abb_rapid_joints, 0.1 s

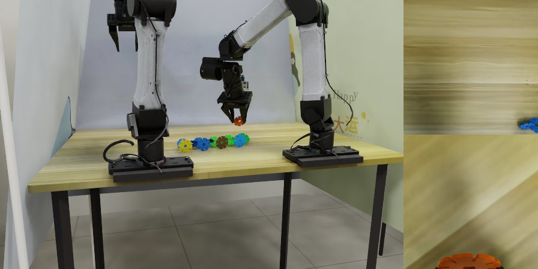R joints 40 96 62 -53 23 77, 269 -89 70, 29 -27 -92, -62 -78 3, 38. L joints 11 78 97 -84 7 11, 277 265 302, 44 -2 -90, -2 -100 2, 51. Camera -812 306 262, 95 -24 -21, -24 -97 0
T_ROB_R: MoveAbsJ [40.1,96.1,62.3,-53.2,22.8,77.3], vmax, fine, tool0;
T_ROB_R: g_MoveTo 38.0;
T_ROB_L: MoveAbsJ [11.4,77.5,97.1,-84.1,6.6,10.6], vmax, fine, tool0;
T_ROB_L: g_MoveTo 50.5;

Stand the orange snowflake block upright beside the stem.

T_ROB_R: MoveAbsJ [50.5,84.1,48.6,-45.3,38.2,78.1], vmax, fine, tool0;
T_ROB_R: g_MoveTo 32.9;
T_ROB_L: g_MoveTo 50.9;
